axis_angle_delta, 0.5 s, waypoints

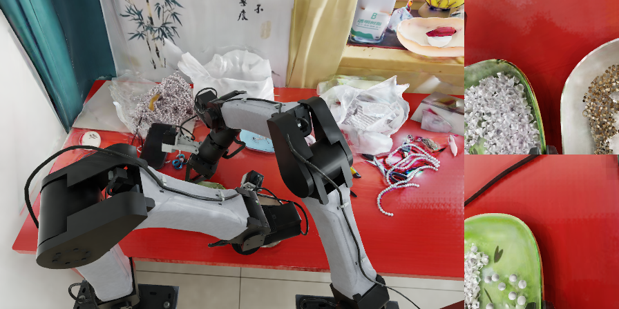R 286 135 35, -35 53 -77, 89 -6 -45, 6. L 199 35 43, 61 25 -75, -18 -88 -44, 6. Camera -120 3 699, 60 4 -80, 6 -100 0

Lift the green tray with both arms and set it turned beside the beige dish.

right position: -1.8 0.9 -0.4; rotation: 0.48 0.27 0.83 7.4; gripper: 0.0
left position: 0.3 -0.1 -0.9; rotation: -0.33 -0.39 0.86 6.6; gripper: 0.0
